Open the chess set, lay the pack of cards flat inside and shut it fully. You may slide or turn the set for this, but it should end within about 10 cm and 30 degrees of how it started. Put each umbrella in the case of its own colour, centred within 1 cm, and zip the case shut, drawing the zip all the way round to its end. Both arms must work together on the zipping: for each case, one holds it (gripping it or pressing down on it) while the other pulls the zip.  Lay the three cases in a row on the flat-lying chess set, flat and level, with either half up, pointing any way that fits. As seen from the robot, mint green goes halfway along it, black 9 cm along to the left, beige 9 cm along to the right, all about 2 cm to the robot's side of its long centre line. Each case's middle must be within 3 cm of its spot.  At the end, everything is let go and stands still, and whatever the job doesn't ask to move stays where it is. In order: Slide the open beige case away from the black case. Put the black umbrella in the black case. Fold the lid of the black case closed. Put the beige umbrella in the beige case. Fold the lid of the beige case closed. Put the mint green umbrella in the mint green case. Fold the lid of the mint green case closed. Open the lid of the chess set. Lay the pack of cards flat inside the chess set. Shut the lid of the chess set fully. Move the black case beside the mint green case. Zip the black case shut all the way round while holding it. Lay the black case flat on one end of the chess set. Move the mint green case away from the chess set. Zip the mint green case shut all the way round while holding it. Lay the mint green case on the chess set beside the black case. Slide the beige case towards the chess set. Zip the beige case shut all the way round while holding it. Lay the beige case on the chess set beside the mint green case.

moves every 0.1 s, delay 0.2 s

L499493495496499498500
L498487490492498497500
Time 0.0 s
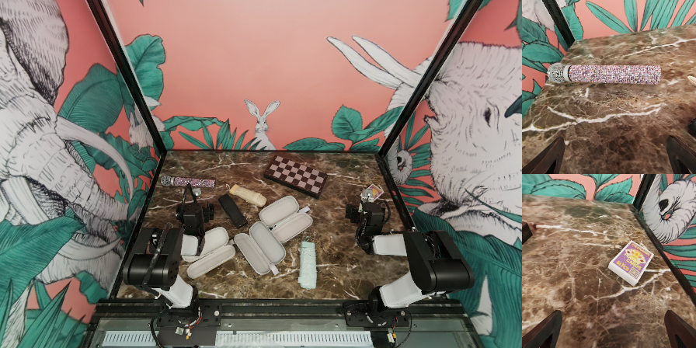C551 R608708380534543584594477474093 L435707379473540588596521519093

L496473478483496492487
L494464469475494488487
L492480450463491482481
L492508431451488478487
L495535413442486474482
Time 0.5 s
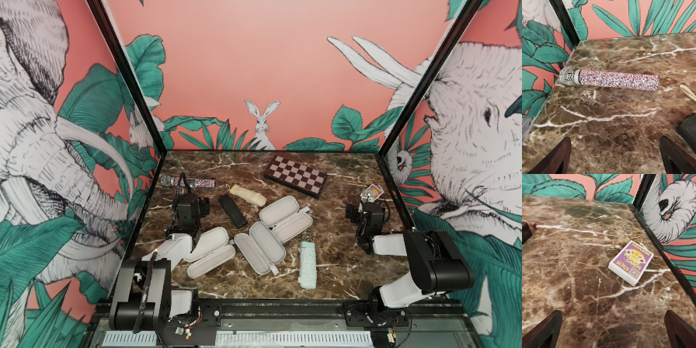C551 R608708380534543584594477474093 L432689376473549583596515522076

L499539402439484472488
L503532398443481471483
L507528398447479472489
L511527408454481475488
L512522421461483479493
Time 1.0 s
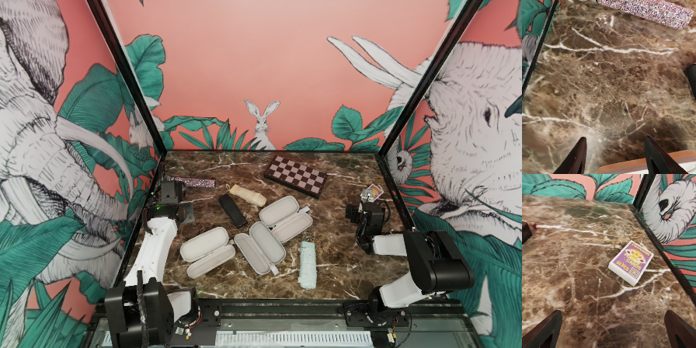C551 R608708380534543584594477474093 L428696351483592534593503537048

L512513445473488484495
L510505463482492489500
L508500478490495493500
L506498486493497496500
L504498490495498497500
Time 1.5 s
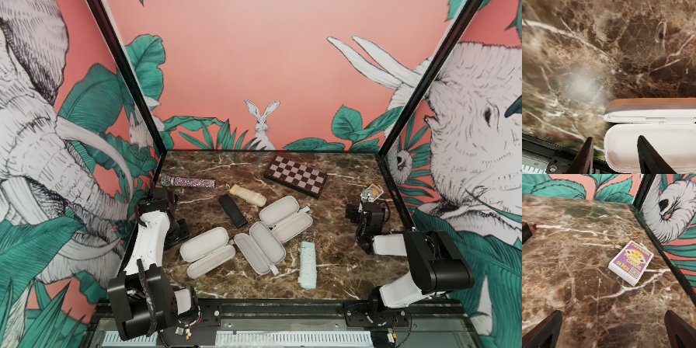C551 R608708380534543584594477474093 L429702332497600502587501549041

L503498492496498498500
L503497493497498498500
L503497493497498498500
L503497493497498498500
L502498493496499498500
L502497493497499498500
L502497493497499498500
L502497493497499498500
L503498493496499498500
L503497493496499498500
L502497494497499499500
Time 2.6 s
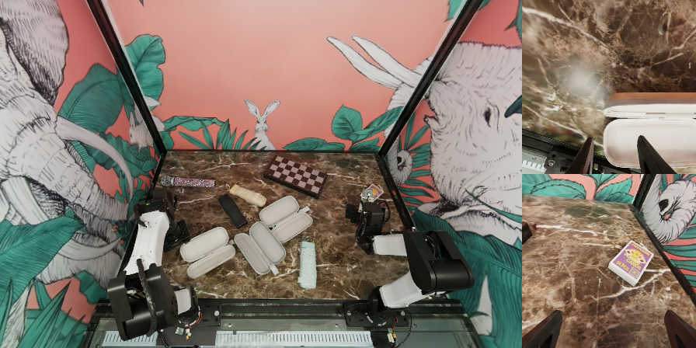C551 R608708380534543584594477474093 L430703331499600501586501550041

L502498496
L501498496
L501498496
L501498496
L501498496
L501498496
L501498497
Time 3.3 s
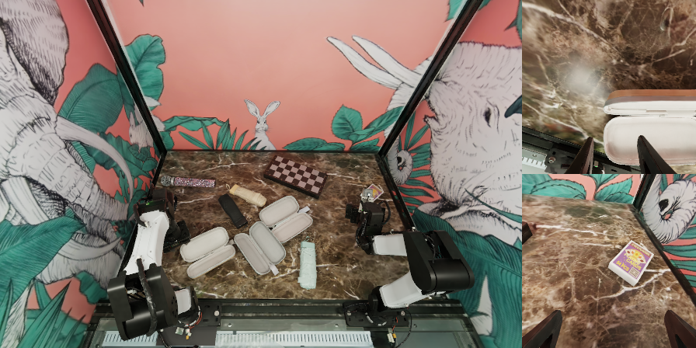C551 R608708380534543584594477474093 L430702331499600500586501550041

L501498498
hold
hold
hold
hold
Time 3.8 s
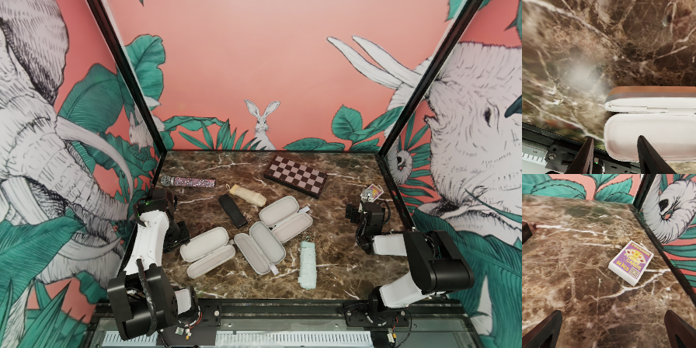C551 R608708380534543584594477474093 L430702330500600498586501551041

L498509499500501500500
L496520498
L494532496500503500500
L493540495500505500500
L494537499501505500500
L495532503502505500500
L497527506503504501500
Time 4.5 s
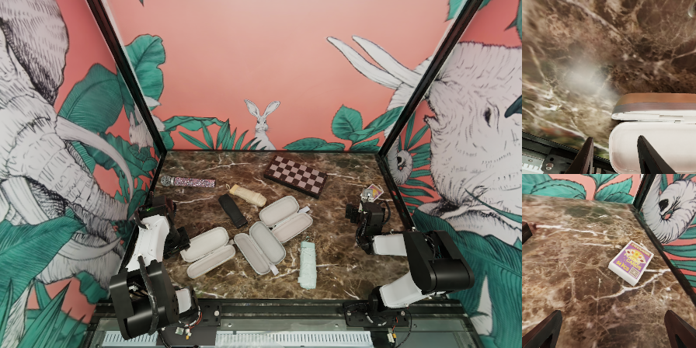C551 R608708380534543584594477474093 L429712327501600496586502551041

L498524505503504501500
L499517503502503500500
L499511502501503500500
L500507501501503500460
L501506499500502500460
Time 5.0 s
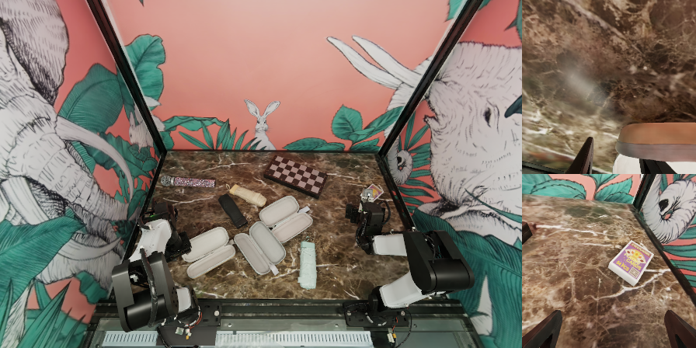C551 R608708380534543584594477474093 L428718329500600498587501550041

L501506498500502500482
L500506498500502500494
L500506498500502500494
L500506498500502501494
L500506498
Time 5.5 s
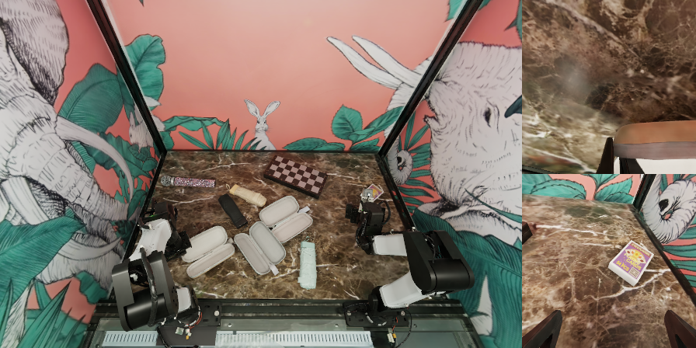C551 R608708380534543584594477474093 L428718329501600498587500549007

L500506498
L500506498
L500506498
L492505501
L485504505
L486504505
L482503508
L480503509500502504494
L478503511501501504494
L478503510501501505495
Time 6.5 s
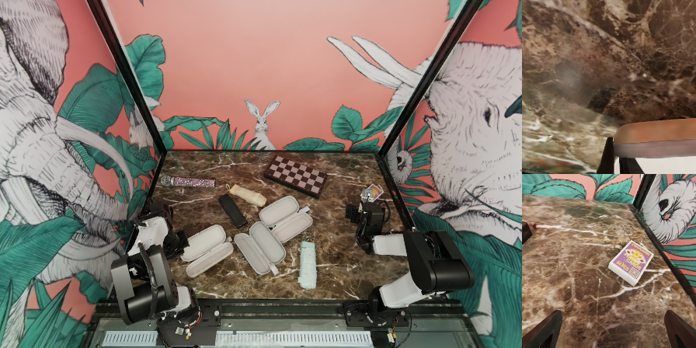C551 R608708380534543584594477474093 L426719330505600497587497549006

L479504510501502506495
L479504510501502506495
L479504510501501507495
L478505511502501507495
L479505510502501508495
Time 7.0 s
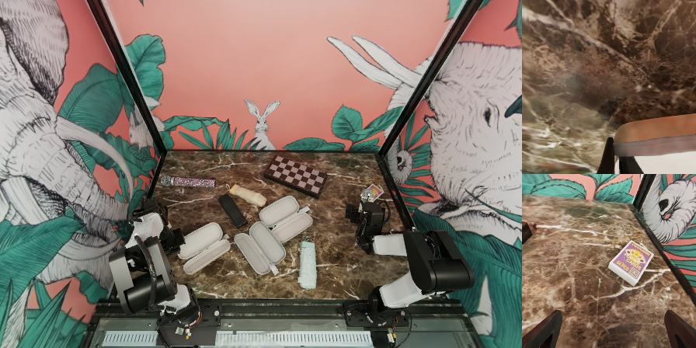C551 R608708380534543584594477474093 L423719331508600496587495548006

L480505509502500508495
L481505508501500508495
L482505508501500508495
L482505507502500508495
L483505507502499508495
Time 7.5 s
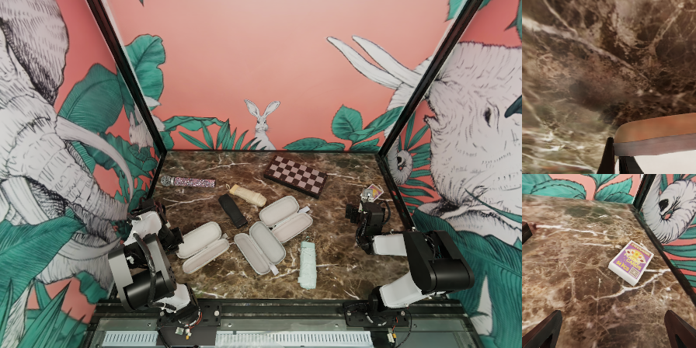C551 R608708380534543584594477474093 L423719332508600496588495547006

L483505507502499508495
L483505507502499508495
L483505507502499508495
L483504507502499508514
L483505507502499508513
L484504506501500508510
L491503502500500505500
L494503500499500503500
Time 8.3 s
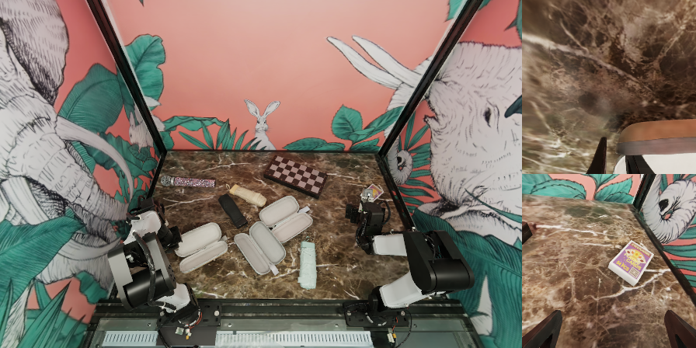C551 R608708380534543584594477474093 L419719334503600499588498548017

L495503499
L496503499
L496503499
L496493499499500502506
L496484499499500502506
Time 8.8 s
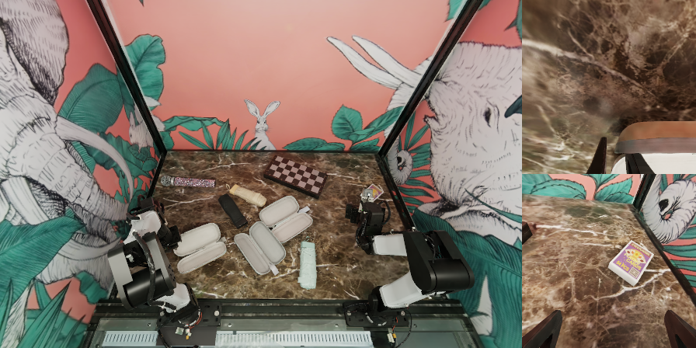C551 R608708380534543584594477474093 L419719335502600499588498548017

L497462499499500502516
L498443500500500502513
L512441510499499501517
L527449518497498500511
L547472529495496499513
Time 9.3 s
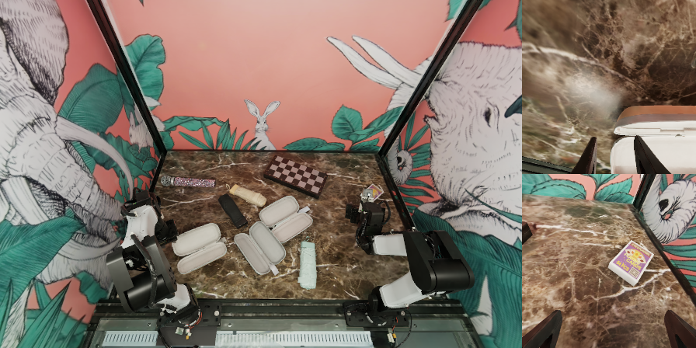C551 R608708380534543584594477474093 L417705338499600503588499548039

L557488536493493498508
L560499540494490498512
L559500544495488500508
L559499545498488500512
L560498546499488501508
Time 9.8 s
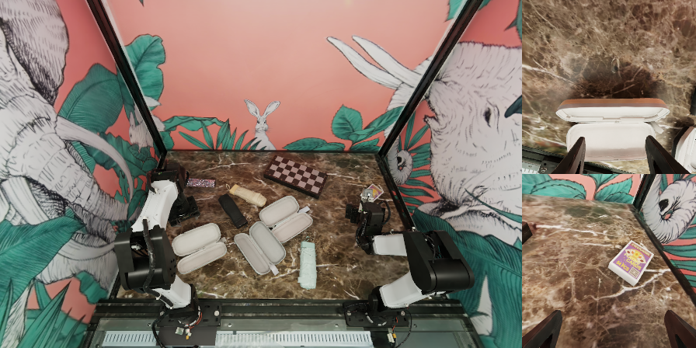C551 R608708380534543584594477474093 L440698356501600499588499547059

L559507541498488501511
L559514538498489501507
L548521528497490501508
L538523522497491502500
L523517513498492502500
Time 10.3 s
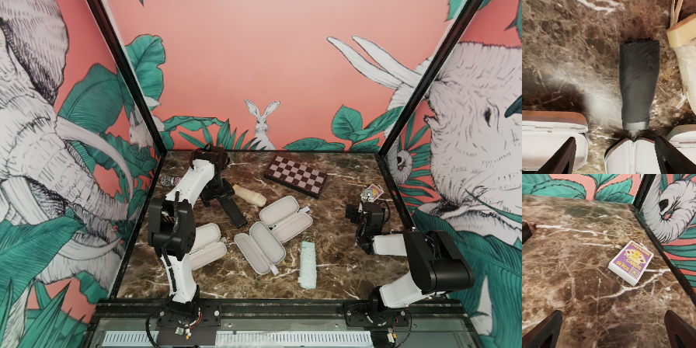C551 R608708380534543584594477474093 L466700375502600500585499553075

L513510510499494501500
L505505505500496501500
L502502504
L501503501
L501503501
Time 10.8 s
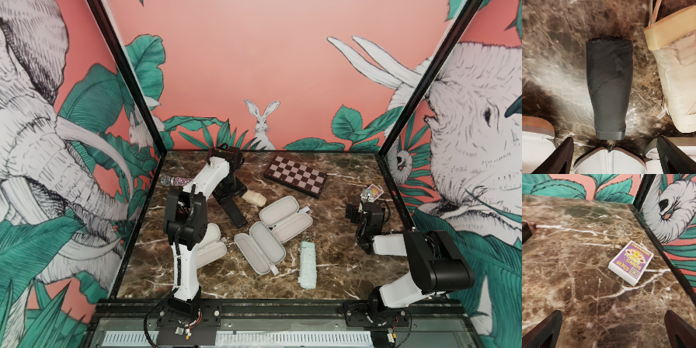C551 R608708380534543584594477474093 L471704379501600498581500558077

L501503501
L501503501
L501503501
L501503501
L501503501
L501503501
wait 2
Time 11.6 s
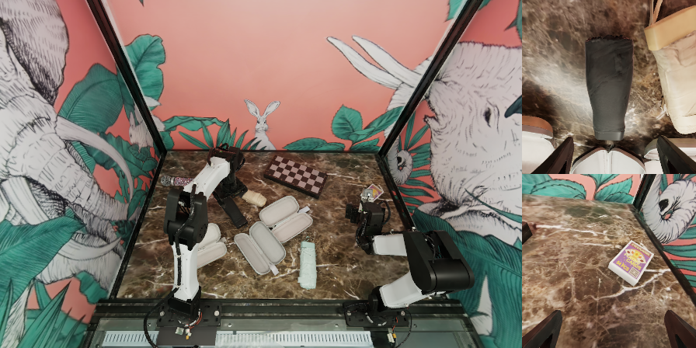C551 R608708380534543584594477474093 L472705378501600498581500559077

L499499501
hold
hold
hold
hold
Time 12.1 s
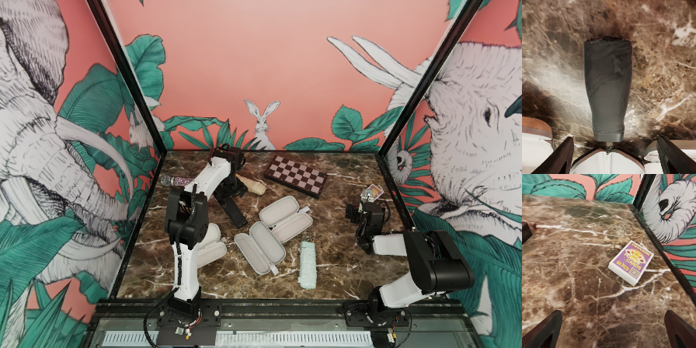C551 R608708380534543584594477474093 L472705379501600498581501559077

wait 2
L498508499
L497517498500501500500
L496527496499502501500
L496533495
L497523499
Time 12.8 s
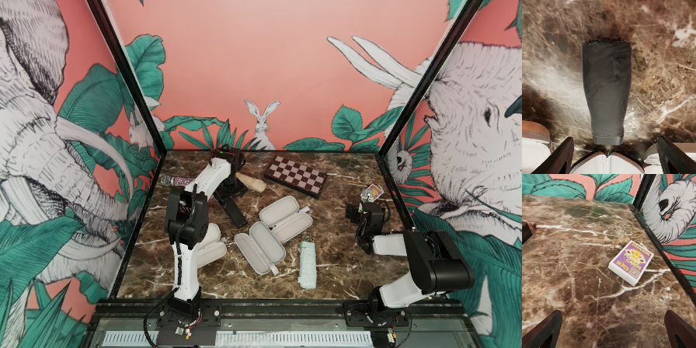C551 R608708380534543584594477474093 L472709378500600498581501559077

L497522501
L497521501
L497518499
L497518498
L497517498
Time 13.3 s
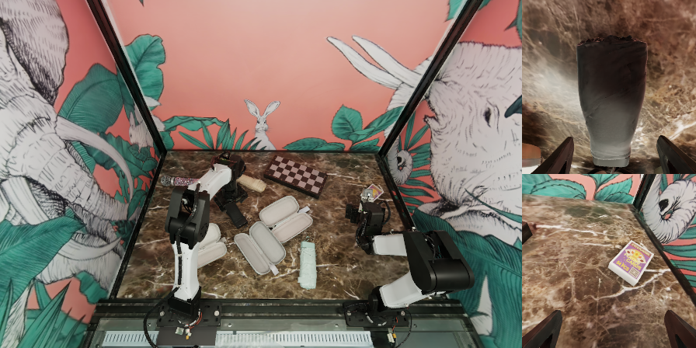C551 R608708380534543584594477474093 L472716378500600498581501559077

L497517497
L497517497
L497516497
L496515497
L496515496
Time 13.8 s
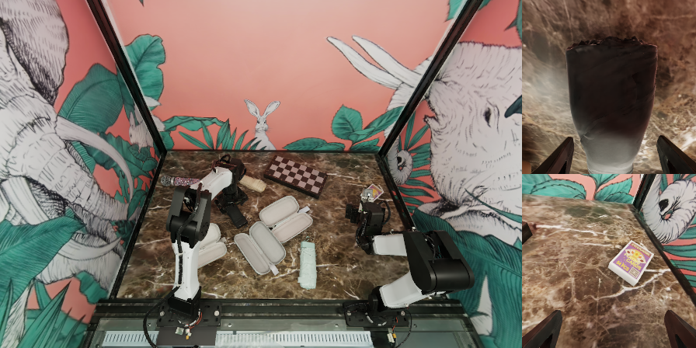C551 R608708380534543584594477474093 L472720379500600499581501559077

L496514496
L497511496
L496508496
L496506496
L496506495
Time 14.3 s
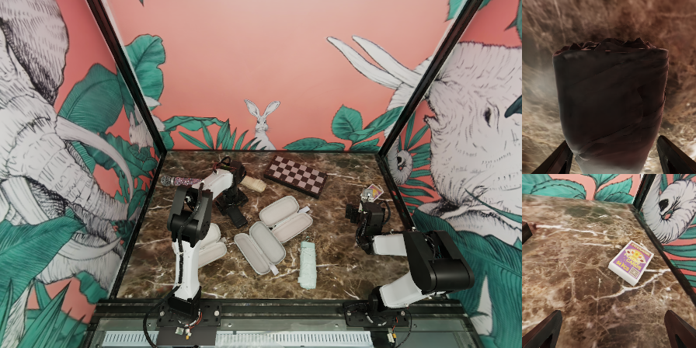C551 R608708380534543584594477474093 L472723379500600499581500559077

L496506495498502500460
L496506495498502500460
L497506495498502500460
L497506494498502500460
L497506494498502500460
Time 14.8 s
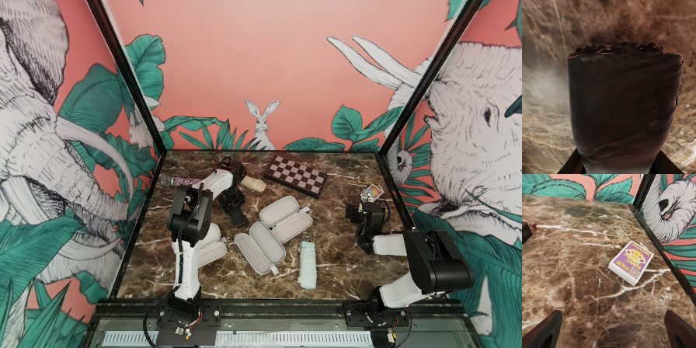C551 R608708380534543584594477474093 L472723379500600499581501559049

L497506494498502500460
L497506494
L497505494
L497505494
L498505494
L498505494498502500490
L498505494
L498505494
L498505494
L499494494
L499484494
L499462494
L498441494
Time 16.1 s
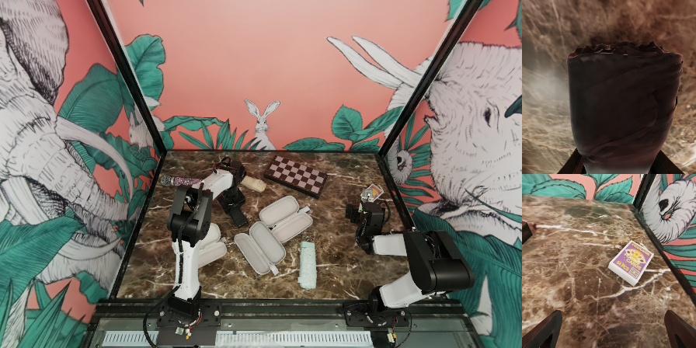C551 R608708380534543584594477474093 L472723379500600499581501558049

L503425492
L506417486
L516428462
L528440443500499499490
L536458427500497499490
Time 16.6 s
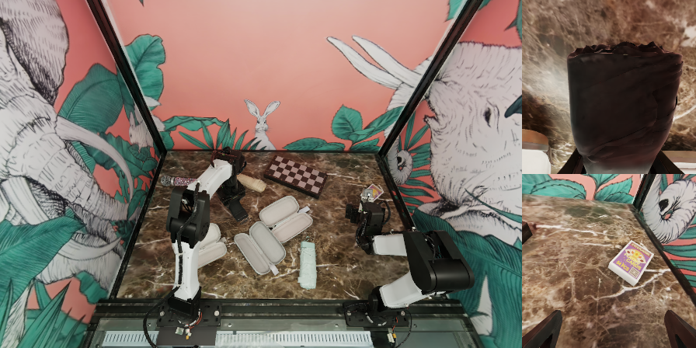C551 R608708380534543584594477474093 L473705378499600498582502557049

L537473422499495499490
L533487424500492499490
L531495429501490498490
L525498443503490498490
L522498457504490496490
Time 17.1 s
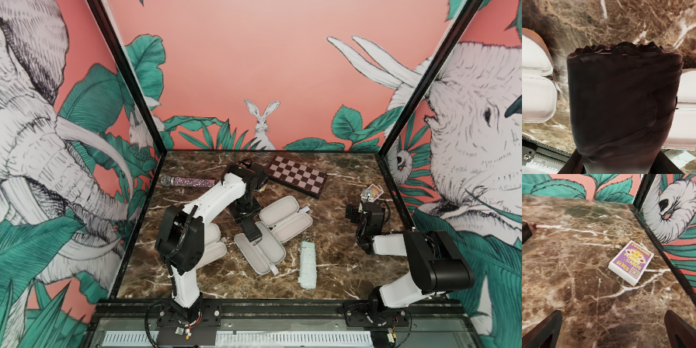C551 R608708380534543584594477474093 L488698347496600495584506554049

L515495476504490496490
L510493487504491495490
L506491495504493496490
L503490498503495496490
L502488499503496496490
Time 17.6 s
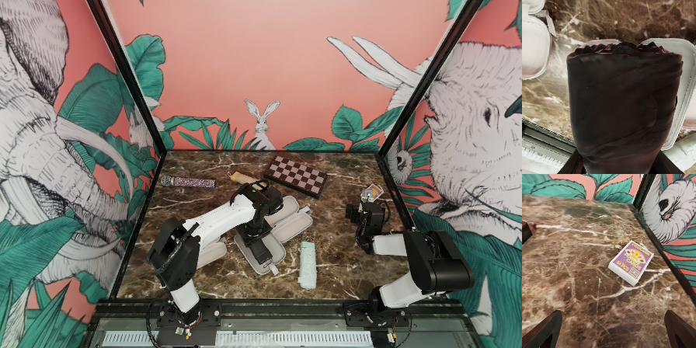C551 R608708380534543584594477474093 L494701335496600496581506558048

L501488498503497496490
L501488498502498497490
L501488498502498497490
L501488498502498497490
L501488498502498497490
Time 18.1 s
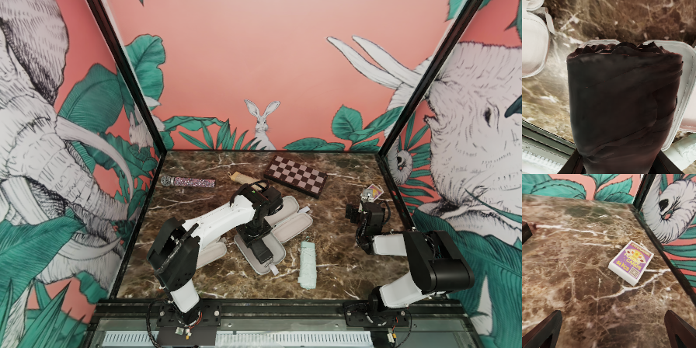C551 R608708380534543584594477474093 L494701335497600496580504560048

L501488498502498497490
L501488498502498497490
L501488498502498497490
L501489498502499497490
L500492498
L500496498
L500499498
L500499498
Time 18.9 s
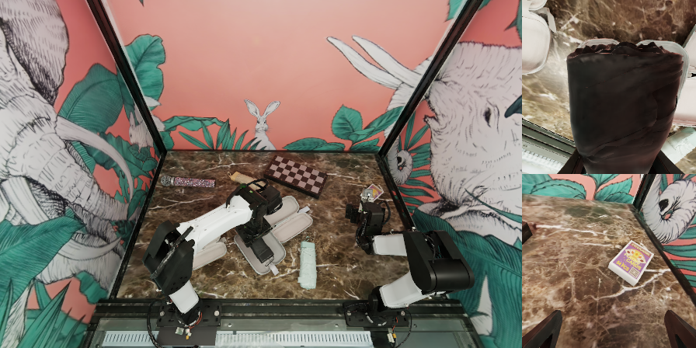C551 R608708380534543584594477474093 L495698335500600499579501561048

L500499498
L500499498
L500499498
L500499498
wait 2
L500509496499501500490
L499520494499502500490
L497532492499503500490
L498535493500504499490
L502529497501504497490
L505523502503503496490
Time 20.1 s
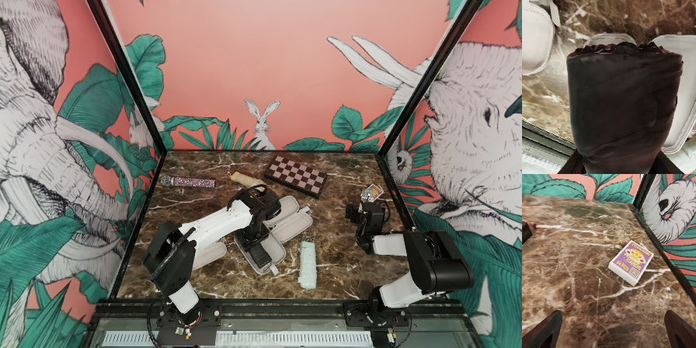C551 R608708380534543584594477474093 L492706331497600495580506560048

L505519504503503496490
L504517503503503497490
L503515502502502498490
L502511502502502498490
L502510502
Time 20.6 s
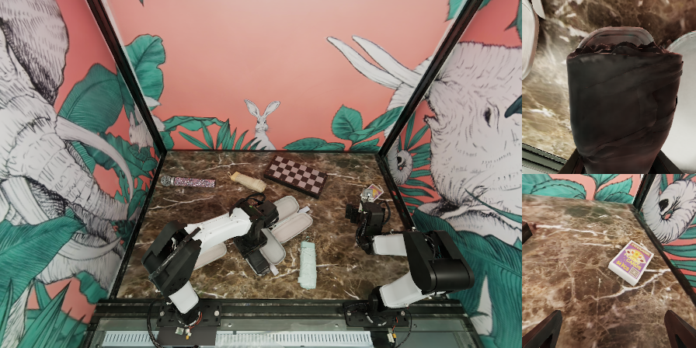C551 R608708380534543584594477474093 L492714331499600497580503559048

L500511501
L500512501
L499513500
L499511501
L499509501
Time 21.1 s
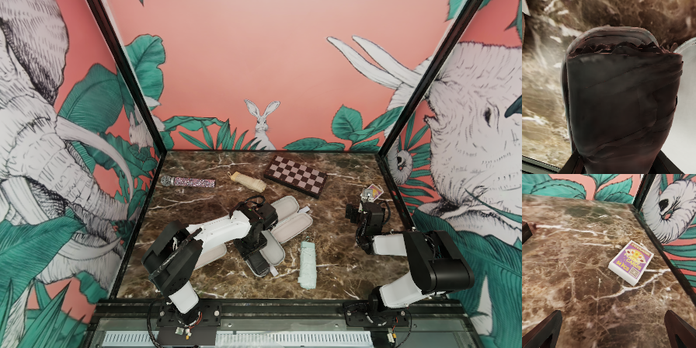C551 R608708380534543584594477474093 L492717331500600498580501559048

L499507501
L499506501
L499506500
L499505500
L498505500
